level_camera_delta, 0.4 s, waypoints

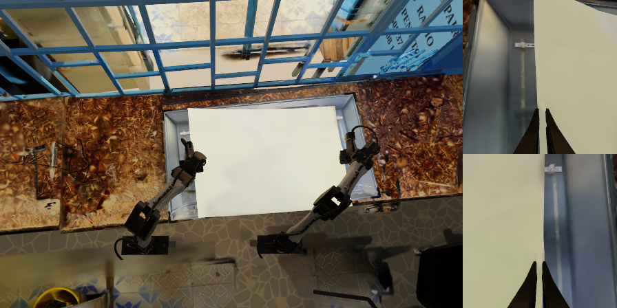R 624 1569 418, -3 89 46, 100 -1 8, 9. L -96 1560 373, 5 82 57, 99 -11 8, 11. Camera 1656, 5 97 25, 100 -5 0

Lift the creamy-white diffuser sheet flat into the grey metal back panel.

R494514538515497506491 L495526494500497498489
